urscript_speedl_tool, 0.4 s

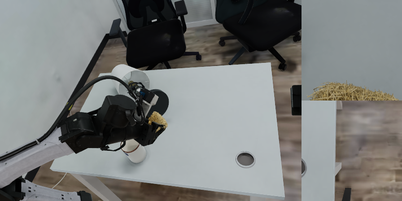R 250 507 363, 9 89 45, 97 2 -23, 92. L -157 562 446, 51 68 53, 71 1 -70, 52. Camera 805, -22 70 68, 96 29 0

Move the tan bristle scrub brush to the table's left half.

speedl(in_tool([0.000, 0.000, 0.000, 0.00, 0.00, 0.00]), a=5) # right
rq_move(0) # right
speedl(in_tool([-0.045, -0.084, -0.069, 0.04, -0.01, -0.04]), a=5) # left
rq_move(129) # left
